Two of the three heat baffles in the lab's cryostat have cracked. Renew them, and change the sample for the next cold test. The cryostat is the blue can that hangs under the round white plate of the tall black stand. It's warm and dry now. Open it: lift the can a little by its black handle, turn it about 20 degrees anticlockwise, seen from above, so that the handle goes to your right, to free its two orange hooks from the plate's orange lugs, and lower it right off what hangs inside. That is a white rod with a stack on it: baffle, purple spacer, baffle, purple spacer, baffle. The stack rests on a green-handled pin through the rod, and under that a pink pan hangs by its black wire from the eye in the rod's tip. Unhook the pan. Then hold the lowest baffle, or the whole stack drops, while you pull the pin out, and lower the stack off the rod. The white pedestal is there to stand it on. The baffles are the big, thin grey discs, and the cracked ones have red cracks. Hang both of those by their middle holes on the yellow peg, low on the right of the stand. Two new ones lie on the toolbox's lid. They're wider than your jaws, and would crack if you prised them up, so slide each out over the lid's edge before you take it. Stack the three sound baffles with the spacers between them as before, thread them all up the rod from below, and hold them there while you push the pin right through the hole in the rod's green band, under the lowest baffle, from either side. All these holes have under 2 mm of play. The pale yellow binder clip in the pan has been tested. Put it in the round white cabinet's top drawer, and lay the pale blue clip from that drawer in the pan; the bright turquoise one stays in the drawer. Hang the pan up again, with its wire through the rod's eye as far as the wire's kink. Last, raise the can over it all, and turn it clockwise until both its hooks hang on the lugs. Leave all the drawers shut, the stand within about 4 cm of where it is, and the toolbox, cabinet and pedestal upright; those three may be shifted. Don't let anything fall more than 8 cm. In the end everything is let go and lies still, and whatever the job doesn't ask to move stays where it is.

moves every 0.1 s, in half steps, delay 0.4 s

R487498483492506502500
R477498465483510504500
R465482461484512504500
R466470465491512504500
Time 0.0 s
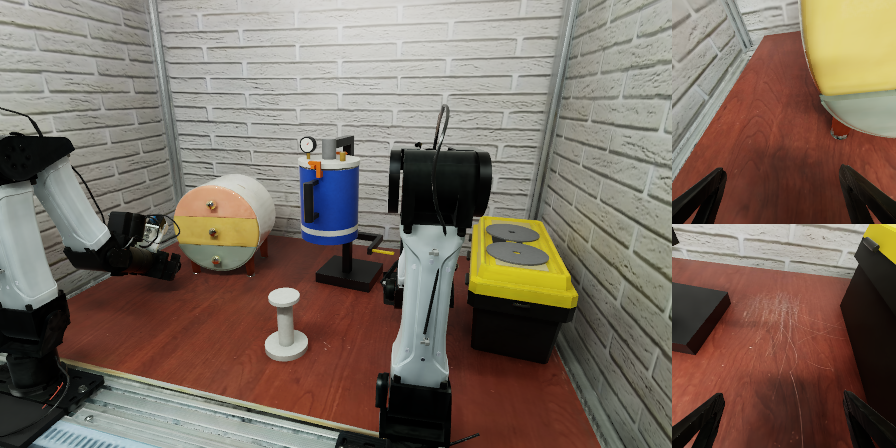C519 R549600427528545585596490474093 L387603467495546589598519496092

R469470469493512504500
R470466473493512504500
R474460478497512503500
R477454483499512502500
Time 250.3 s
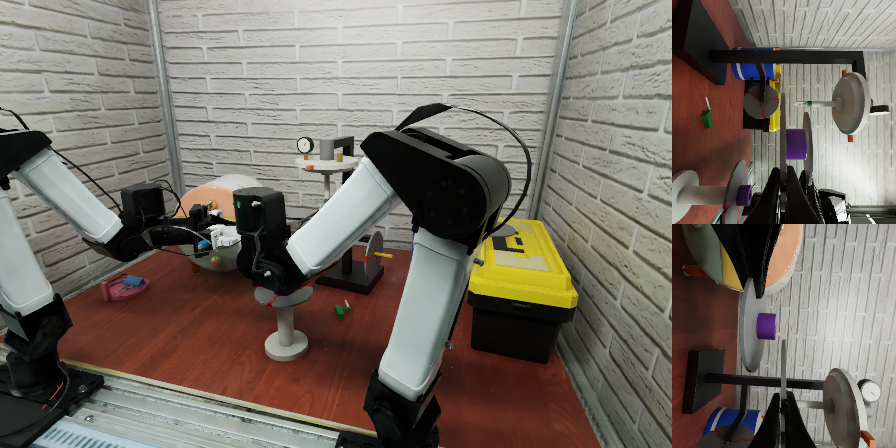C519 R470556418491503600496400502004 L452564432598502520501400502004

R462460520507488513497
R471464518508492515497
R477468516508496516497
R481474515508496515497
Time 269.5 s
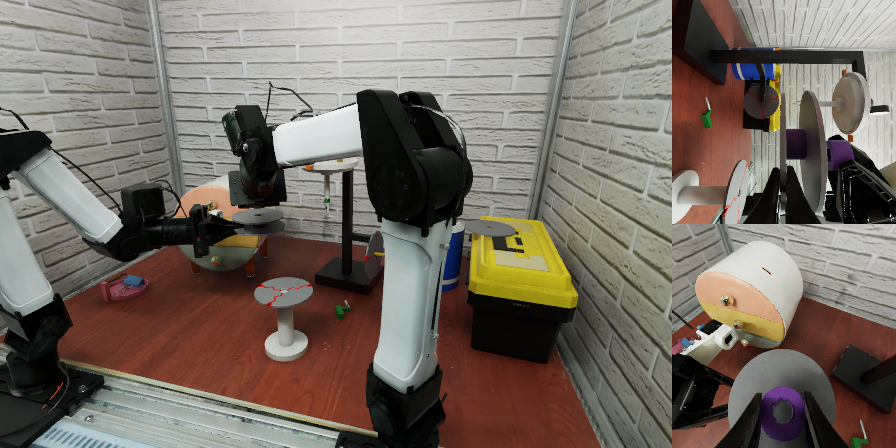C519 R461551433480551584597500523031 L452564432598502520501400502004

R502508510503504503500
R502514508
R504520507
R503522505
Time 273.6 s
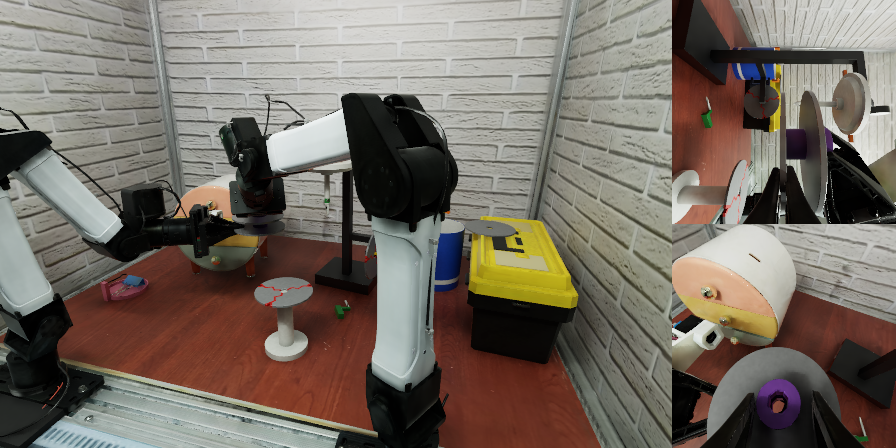C519 R462556435486553584598497518043 L452564432598502520501400502004

R558492454508504475500
R555494463508504475500
R555494465508504475500
R561494464510504473500
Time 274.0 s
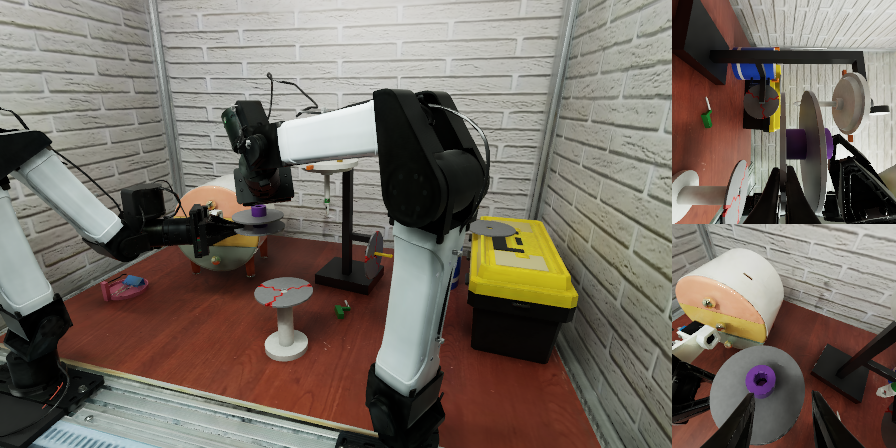C519 R469547429491546588599491515043 L452564432598502520501400502004

R563490465510504473500
R560488468510504475500
R553488474511504477500
R557490479511506477500
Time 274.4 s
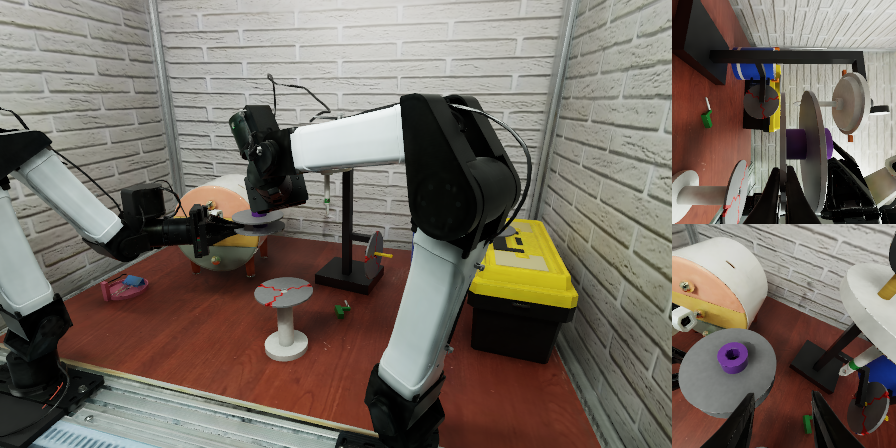C519 R477548424499544590597479512043 L452564432598502520501400502004

R561492480510508475500
R563492482510508475500
R568490483510508475500
R564490486510508475500
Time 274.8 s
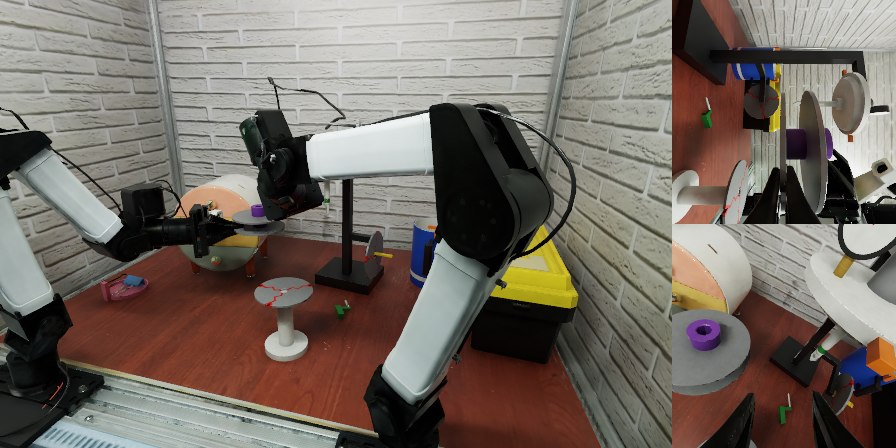C519 R485548420506541591594467509043 L452564432598502520501400502004

R559490489509508477500
R557490490508508475500
R562492490508508473500
R563494490508510473495
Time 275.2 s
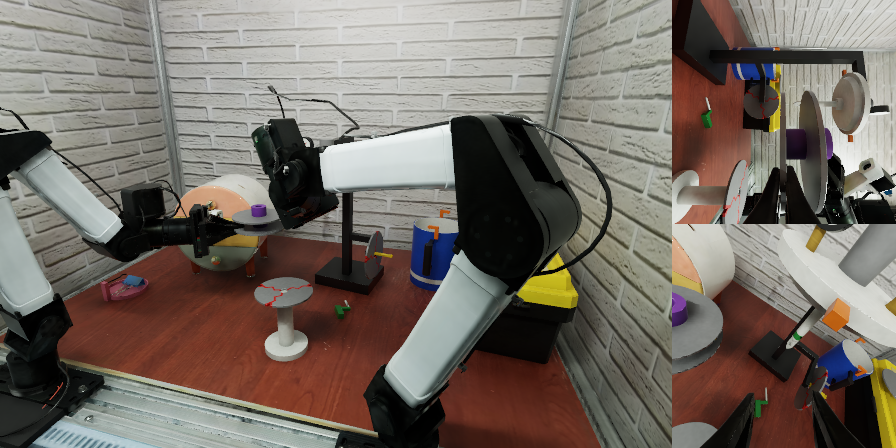C519 R494549417514537592589455505043 L452564432598502520501400502004

R564494492508510473495
R558492493506510476494
R554492494507508478500
R555490496506508476500
